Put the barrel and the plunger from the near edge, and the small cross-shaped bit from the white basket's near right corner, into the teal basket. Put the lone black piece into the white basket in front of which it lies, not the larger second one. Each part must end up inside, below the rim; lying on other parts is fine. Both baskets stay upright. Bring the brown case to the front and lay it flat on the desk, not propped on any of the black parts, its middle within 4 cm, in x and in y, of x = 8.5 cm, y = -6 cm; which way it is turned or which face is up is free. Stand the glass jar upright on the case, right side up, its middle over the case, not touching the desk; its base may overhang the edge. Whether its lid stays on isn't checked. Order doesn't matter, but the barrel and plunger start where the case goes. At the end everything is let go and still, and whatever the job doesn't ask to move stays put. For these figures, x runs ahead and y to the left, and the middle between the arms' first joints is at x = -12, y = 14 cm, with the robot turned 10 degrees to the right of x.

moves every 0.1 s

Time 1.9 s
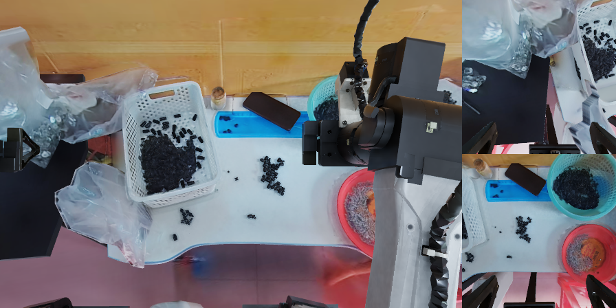C563 R540610312502589546600499498093 L403609312501589545600501497094

R488508497501498500460
R476517495502496501460
R468522492502495501460
R465519492504496501471
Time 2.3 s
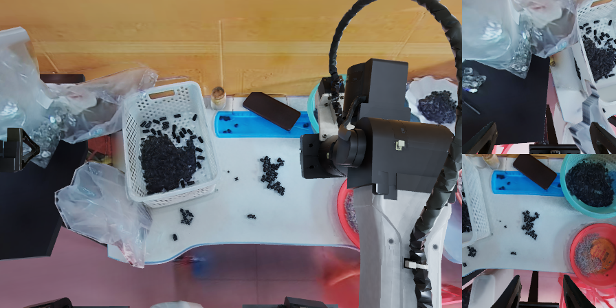C563 R532616309498589545600499505038 L403609312501589545600501497094

R466517494506497501480
R466519495506498501494
R477514497505500501500
R477513499505500502500
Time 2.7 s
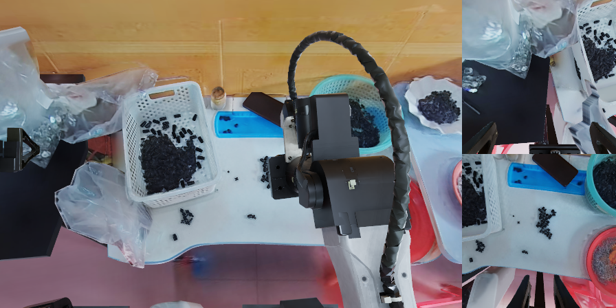C563 R521623306495588547599500511026 L403609312501589545600501497094

R475515499506500502500
R467521495505498502500
R475515496505499501500
R477514498506501502500
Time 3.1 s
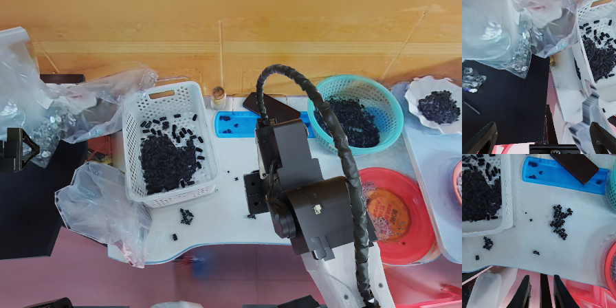C563 R511630303491587549598501517026 L403609312501589545600501497094

R475515499506501502500
R468521496506499502500
R476515498505500502500
R477514500506501502500
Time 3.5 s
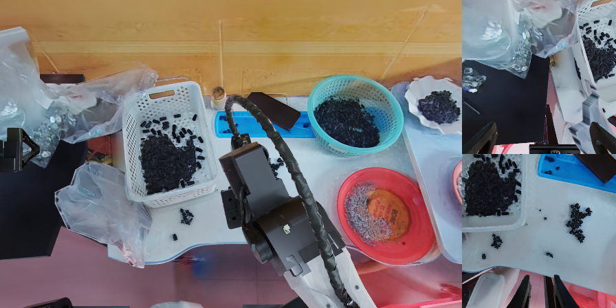C563 R502637300487586550597501523026 L403609312501589545600501497094

R475514500506500502500
R468519497506498502500
R476515499505500502500
R476515500506501503500
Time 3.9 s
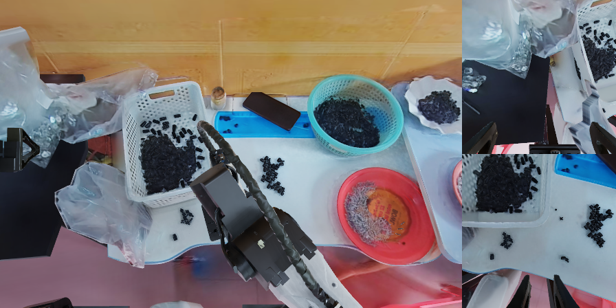C563 R492643298484584552596501528026 L403609312501589545600501497094

R474517501506500503500
R467523497506498502500
R475517500505500502500
R475516501506500503500
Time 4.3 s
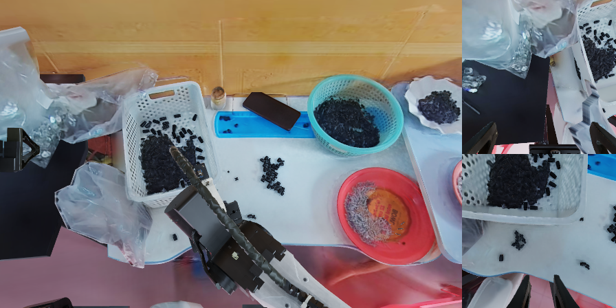C563 R483651295480583553594501533026 L403609312501589545600501497094

R473516501506500503500
R468522498506498503500
R474518499505499502500
R475518501506499503500
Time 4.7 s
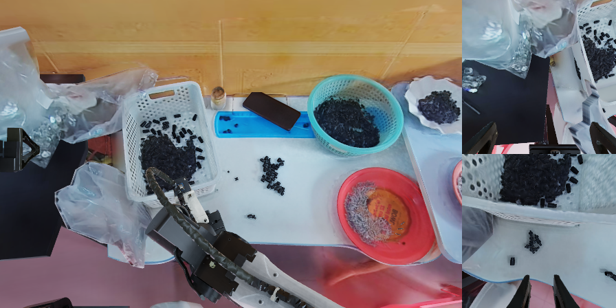C563 R475658293477581554592501538026 L403609312501589545600501497094

R473518501507499504500
R470522499506497504500
R475518500505498503500
R480515502506498504500
